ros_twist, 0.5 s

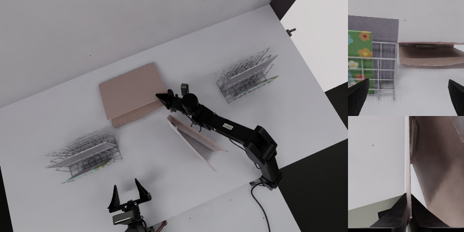R 546 26 88, 74 63 -23, -29 -2 -96, 1. L 240 285 117, 99 -10 -2, -10 -99 8, 88. Camera 253 68 922, 21 -8 -97, -39 -92 0

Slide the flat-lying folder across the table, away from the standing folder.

right_twist: {linear: {x: 0.022, y: 0.049, z: -0.017}, angular: {x: -0.02, y: 0.03, z: 0.09}}
right_gripper: {position: 0.034}
left_twist: {linear: {x: 0.000, y: 0.000, z: 0.000}, angular: {x: 0.00, y: 0.00, z: 0.00}}
left_gripper: {position: 0.088}
